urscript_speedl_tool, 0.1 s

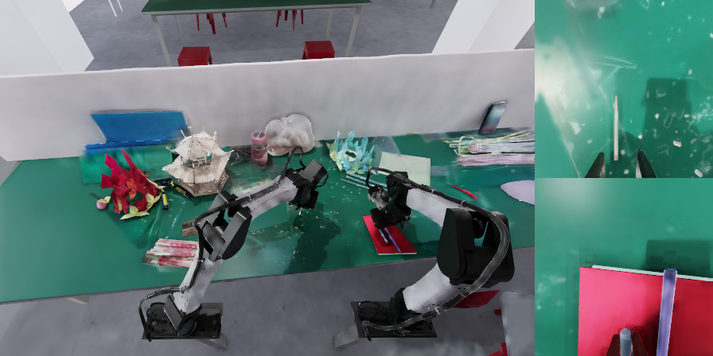R 397 796 425, -1 99 16, 97 -3 23, 6. L 128 759 500, 21 91 37, 92 -6 -38, 20. Camera 825, -1 78 63, 100 1 0

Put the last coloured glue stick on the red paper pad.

speedl(in_tool([-0.006, -0.003, 0.002, 0.03, -0.03, 0.02]), a=5) # right
rq_move(251) # right
speedl(in_tool([-0.004, 0.002, 0.002, 0.01, -0.01, 0.04]), a=5) # left
rq_move(199) # left
